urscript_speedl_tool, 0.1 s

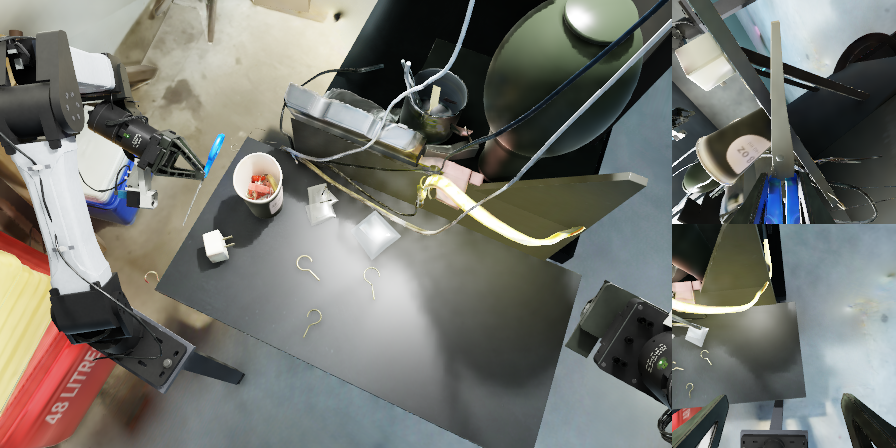R 291 489 71, 22 89 41, 87 1 -50, 92. L -239 786 395, 85 35 -39, -7 82 57, 25. Camera 807, 0 93 35, 100 0 0

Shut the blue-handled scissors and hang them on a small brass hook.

speedl(in_tool([0.000, 0.000, 0.000, 0.00, 0.00, 0.00]), a=5) # right
rq_move(0) # right
speedl(in_tool([0.000, 0.000, 0.000, 0.00, 0.00, 0.00]), a=5) # left
rq_move(217) # left
